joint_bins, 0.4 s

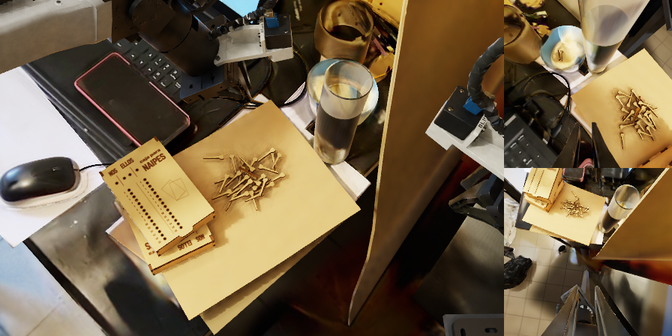R joints 46 46 61 -76 -4 -8, 114 -264 220, 29 40 -87, 82 -58 0, 24. L joints -48 129 114 -50 22 35, 311 -41 106, -2 -54 -84, -100 -2 4, 16. Camera -106 -52 748, 43 0 -90, 0 -100 0

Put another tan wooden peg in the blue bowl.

128 128 128 128 128 128 65 116 122 130 93 105 126 62
